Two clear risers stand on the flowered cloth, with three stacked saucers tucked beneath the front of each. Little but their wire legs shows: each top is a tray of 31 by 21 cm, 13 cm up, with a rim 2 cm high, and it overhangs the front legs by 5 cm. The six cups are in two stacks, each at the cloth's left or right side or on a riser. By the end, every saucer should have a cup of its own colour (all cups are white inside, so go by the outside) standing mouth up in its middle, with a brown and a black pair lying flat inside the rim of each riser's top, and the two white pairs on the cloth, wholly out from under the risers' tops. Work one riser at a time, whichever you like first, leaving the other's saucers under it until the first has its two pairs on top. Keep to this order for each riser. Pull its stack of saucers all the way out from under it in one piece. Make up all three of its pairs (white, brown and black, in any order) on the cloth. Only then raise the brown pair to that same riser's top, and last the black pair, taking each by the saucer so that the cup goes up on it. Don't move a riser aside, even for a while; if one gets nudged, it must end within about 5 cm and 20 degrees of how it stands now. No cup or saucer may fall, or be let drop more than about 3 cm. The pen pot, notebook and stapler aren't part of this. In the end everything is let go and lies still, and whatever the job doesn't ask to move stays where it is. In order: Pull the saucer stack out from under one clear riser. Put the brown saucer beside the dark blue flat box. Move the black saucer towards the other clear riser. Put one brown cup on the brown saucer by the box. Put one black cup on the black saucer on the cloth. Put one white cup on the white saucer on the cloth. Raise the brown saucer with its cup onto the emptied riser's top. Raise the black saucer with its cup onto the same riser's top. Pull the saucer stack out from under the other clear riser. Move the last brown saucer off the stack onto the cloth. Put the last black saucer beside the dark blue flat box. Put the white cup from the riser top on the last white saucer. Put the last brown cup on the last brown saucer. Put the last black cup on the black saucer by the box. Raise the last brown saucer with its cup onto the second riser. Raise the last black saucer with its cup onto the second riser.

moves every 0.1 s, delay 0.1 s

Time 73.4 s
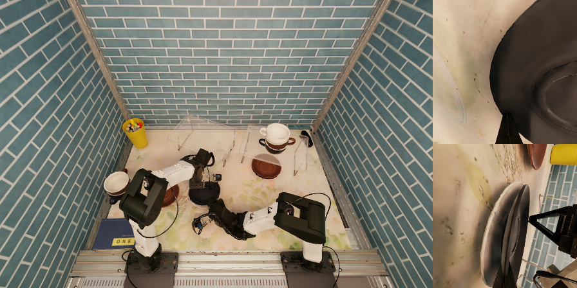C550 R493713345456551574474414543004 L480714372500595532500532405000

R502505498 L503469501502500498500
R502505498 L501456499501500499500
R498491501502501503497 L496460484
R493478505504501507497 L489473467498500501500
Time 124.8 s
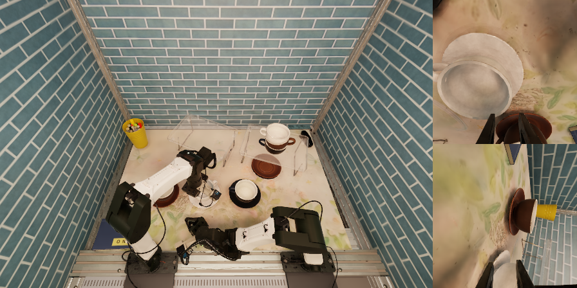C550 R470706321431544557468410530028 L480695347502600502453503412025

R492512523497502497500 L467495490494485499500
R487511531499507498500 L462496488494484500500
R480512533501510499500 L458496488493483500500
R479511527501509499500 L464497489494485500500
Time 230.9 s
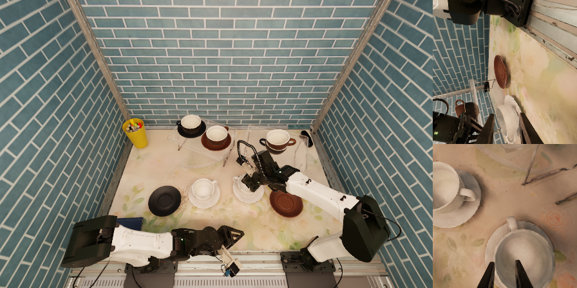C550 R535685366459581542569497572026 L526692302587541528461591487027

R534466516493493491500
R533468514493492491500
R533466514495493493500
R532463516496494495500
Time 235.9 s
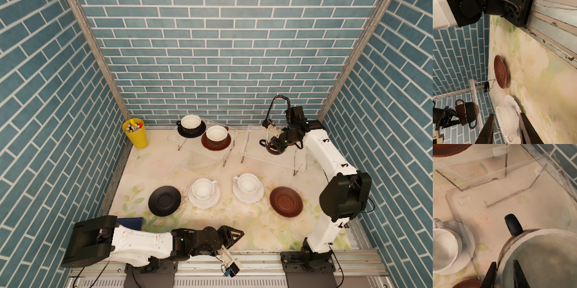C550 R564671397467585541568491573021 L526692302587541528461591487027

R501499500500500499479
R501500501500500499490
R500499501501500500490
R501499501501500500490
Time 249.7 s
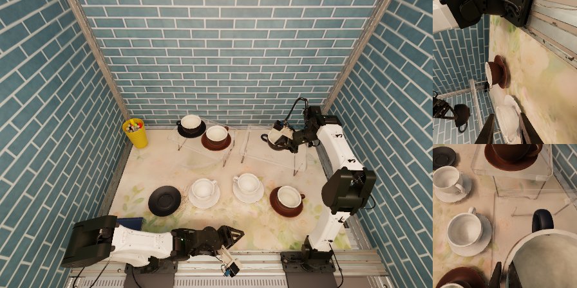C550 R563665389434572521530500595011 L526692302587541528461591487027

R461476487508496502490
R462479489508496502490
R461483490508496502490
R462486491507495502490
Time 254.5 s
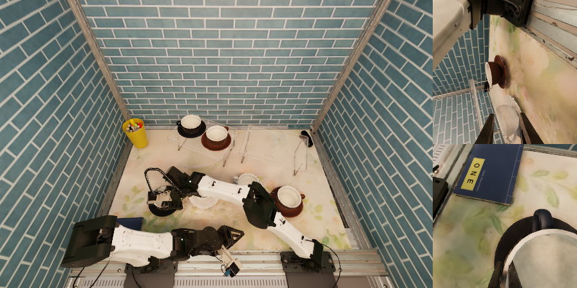C550 R442706333435573479473503596011 L526692302587541528461591487027

R492504506503501503490
R494507506502501502490
R494509505
R494507505502500502490
R493505506503500503490
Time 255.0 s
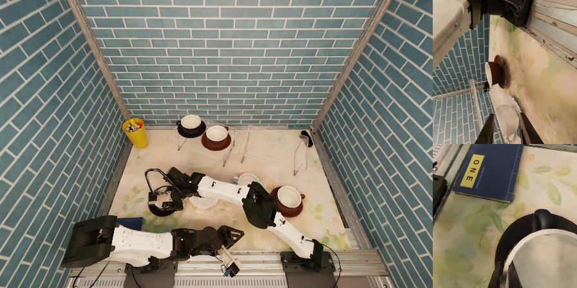C550 R442707333436574479473504596011 L526692302587541528461591487027

R493505506502500502490
R493505505502500502490
R493505506502500502490
R493505506502500502490
R494505505502500502490
R495504504
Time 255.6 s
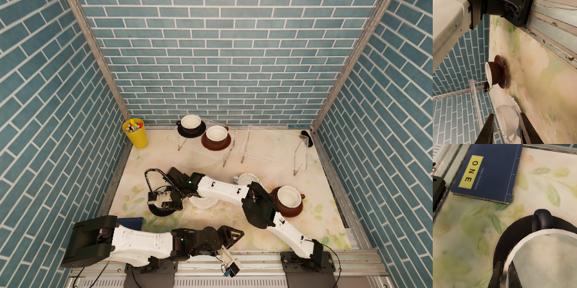C550 R441707333435573480473503596011 L526692302587541528461591487027

R497504503
R499504502
R500503501
R501503500
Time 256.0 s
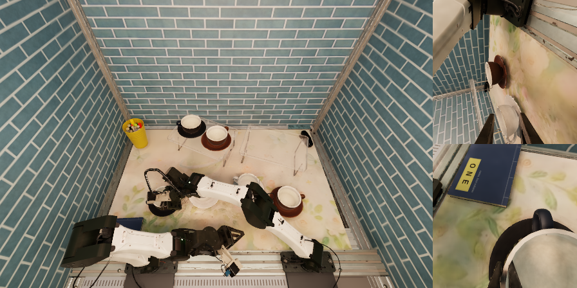C550 R440708334433572480473501596011 L526692302587541528461591487027

R502503500
R502503500
R502503500
R501503499
R501503499
R501503500
R502503500
R502503500
R501503499
R502503500
R501502500
R502503500
R501502499
R501502499
R501502499500501499516
R502502500500501499516
R502502500500501499514
hold
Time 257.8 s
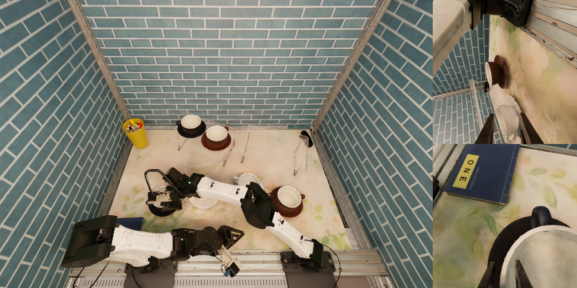C550 R440709334434573482474500596026 L526692302587541528461591487027

R500497499
R500497499
R501483498 L500499500500500499500
R502467498 L501498500
R502463498 L501498501
R501457498 L512500511500497499500
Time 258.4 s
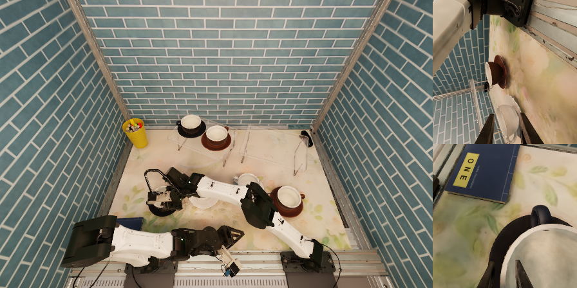C550 R441708334435574481474501596026 L526692302587541528461591487027

R501458498499499502500 L522503521500493499500
R501462498 L527501525501492498500
R512464506497501500500 L529496527501492496500
R525471512495503498500 L530493527501492494500
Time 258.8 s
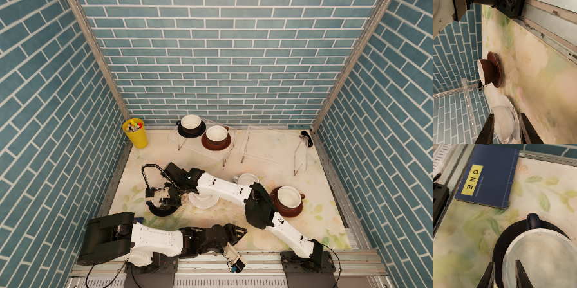C550 R441699334435574481474501596026 L532698307583545533457589485027

R537474517493505496500 L531497528501492495500
R532470516494504498500 L524498522500494496500
R531456517495505501500 L524500522500495496500
R528448513496505503500 L526502524501494496500
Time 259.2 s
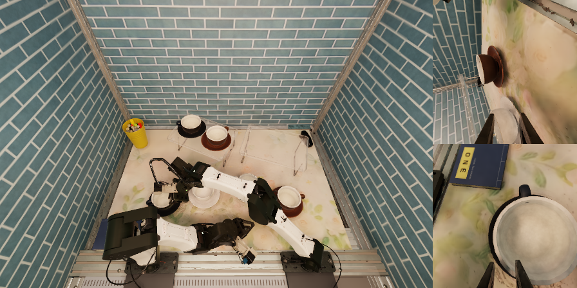C550 R451702341441579481480509598026 L539700313581545537458589483027

R532446513496505502500 L531507527501494496500
R534447512496506502500 L531510528500494496500
R537450515496507502500 L531510529501495495500
R539454516496507501500 L531509528501495494500
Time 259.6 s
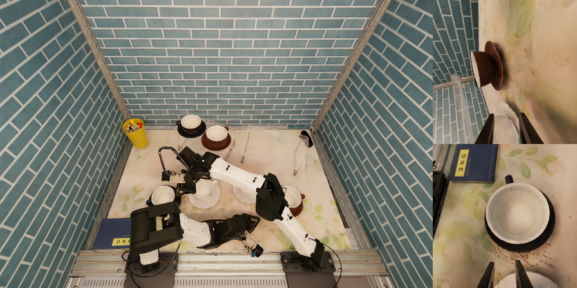C550 R461693348442579483488513599026 L548706322579545542459589480027

R539455515496508501500 L531510527501496494500
R538456514497508501500 L531512526501496494500
R539456512497508502500 L530512526501497494500
R539456512498508502500 L526509521501498495500
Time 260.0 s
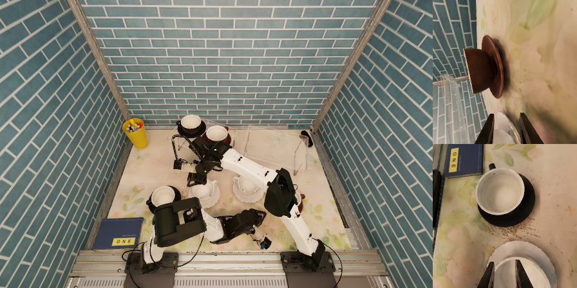C550 R471688355443581486497516599026 L556711328578543545462590479027

R540457513498509502500 L521505516500499496500
R540458514499509502500 L518502511
R528465506499506502500 L513500507
R529466506500506502500 L508502504
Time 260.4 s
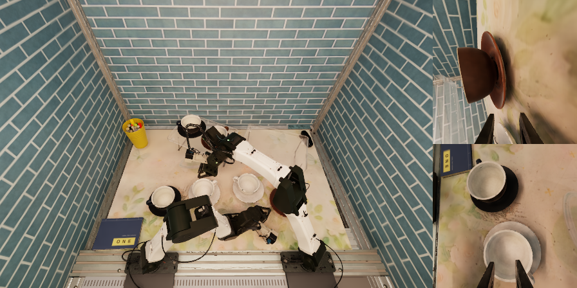C550 R483681362443581490508517598026 L562714333578541547465591479027

R531466507501507501500 L503502503
R538463510501509501500 L503502503
R543460513502510502500 L503501503
R546459515503511502500 L503501503
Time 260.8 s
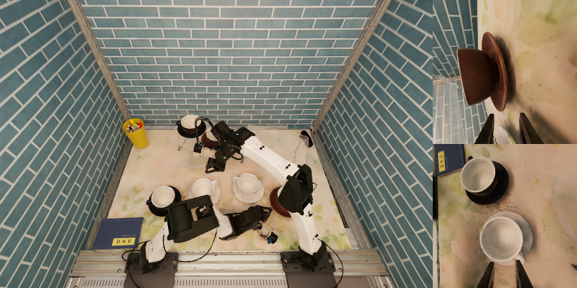C550 R492677366443582494515518597026 L563714333579541547465591479027

R544461512503511502500 L503501502
R541463510503510502500 L502500501
R541465509503510502500
R541466510503510502500
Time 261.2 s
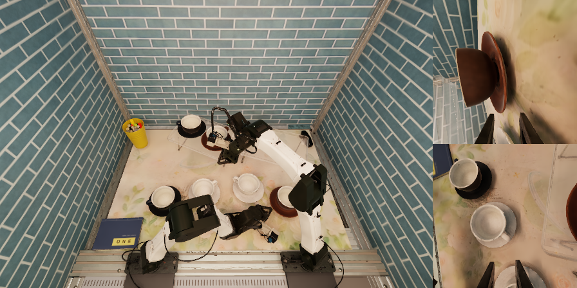C550 R505670373443582502527517595026 L563714334579540546465591479027

R543466510504510502500
R543465509505510502500
R542465508506510502500
R542465508507509502500
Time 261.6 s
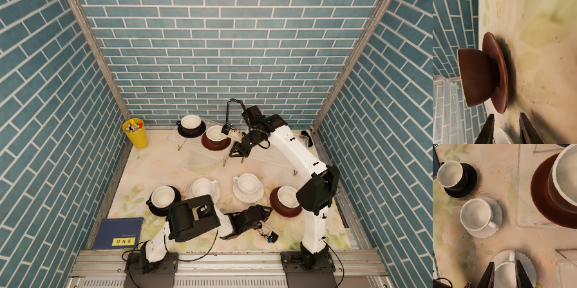C550 R518665379444582510538515591026 L563714334579540546466592479027

R542466508508509502500
R542467508508509502500
R541467509509509502500
R540467512511509503500
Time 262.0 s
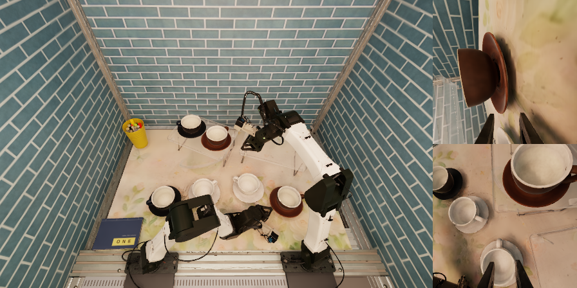C550 R531660385445581520548512587026 L563714334579540546466592479027

R538467512511509503500
R538467513512509503500
R537466514512509503500
R535467512512508503500
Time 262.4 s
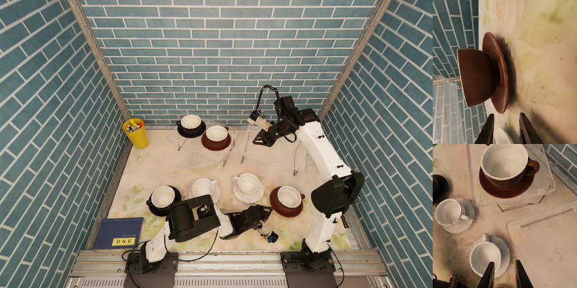C550 R544656390447579530558508581026 L563714334579540546466592479027

R524471506510505503500
R520471504510504503500
R516472502510503503500
R516473502509503503500
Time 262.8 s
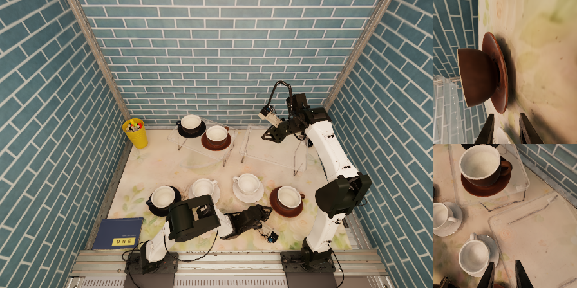C550 R553654394449578537565506576026 L563714334579540546466592479027

R515473502509502502500
R512473501509502502500
R509472500509501503500
R508472500509501503500
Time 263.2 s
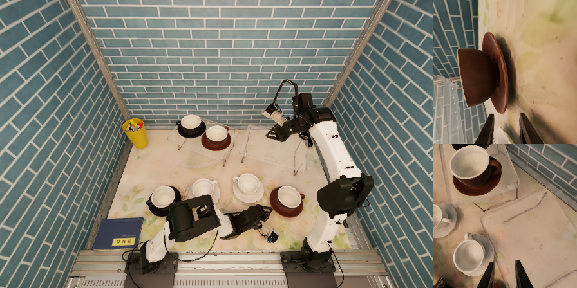C550 R558653396451577541569505573026 L563714334579540546466592479027

R508472500509501503500
R507471500509500503500
R506471499509500503500
R503471498509499503500
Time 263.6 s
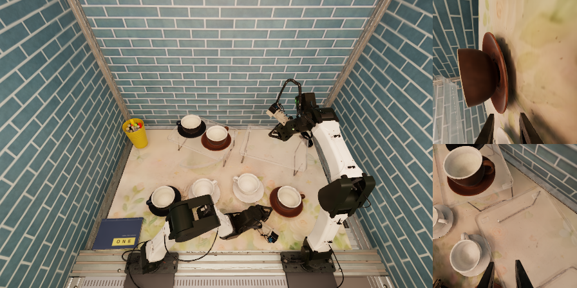C550 R561653397452577542570505571026 L563714334579540546466592479027

R500471497509499503500
R498471496509498503500
R497471496509498502500
R497472496509498502500
R497471496509498503500
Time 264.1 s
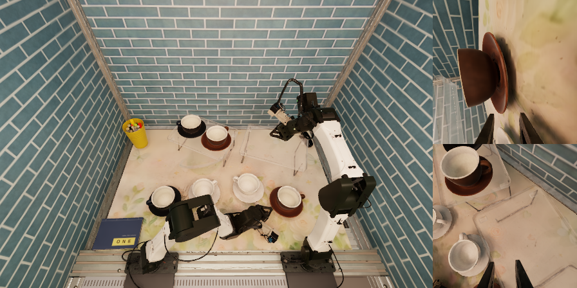C550 R562653398453577543571505570026 L563714334579540546466592479027

R497473496508498502500
R498479498506498502500
R499490500503499501500
R500502500
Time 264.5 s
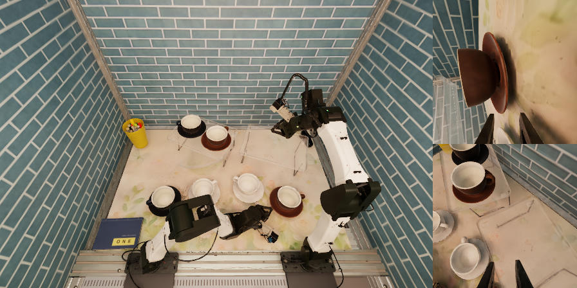C550 R561644397450572548570500572026 L563714334579540546466592479027

R501508501
R501508501
R501508501
R501507501
R501506501
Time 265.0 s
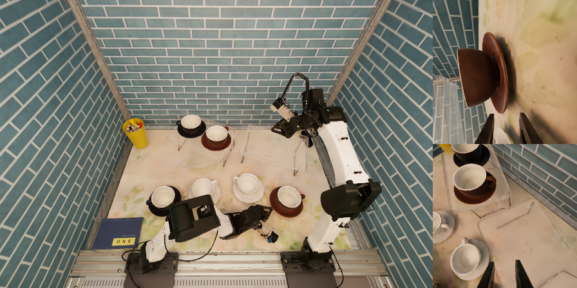C550 R561644397450572548569500572026 L563714334579540546466592479027

R501504501
R500504501
R500504501
R500504501
R500503501
R500502501
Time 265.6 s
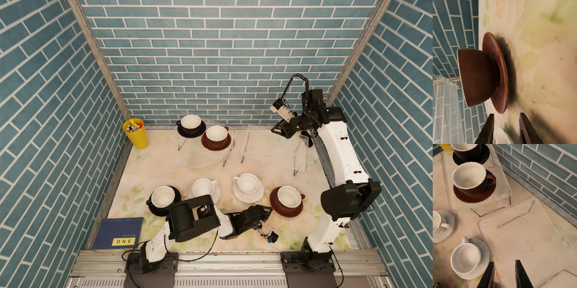C550 R561645396450572548570501572026 L563714334579540546466592479027

R500501501
hold
hold
hold
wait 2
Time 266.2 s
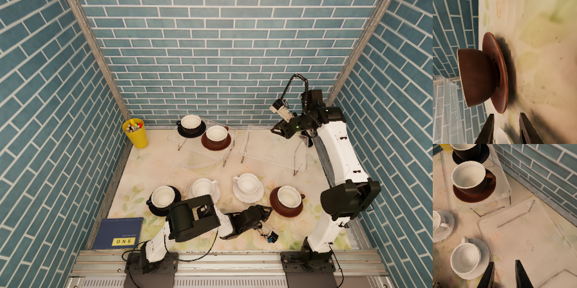C550 R561646397450572547570501572026 L563714334579540546466592479027

hold
L505506502500501504500
L510513504500502506500
L513513507500502506500
L512513507500502505500
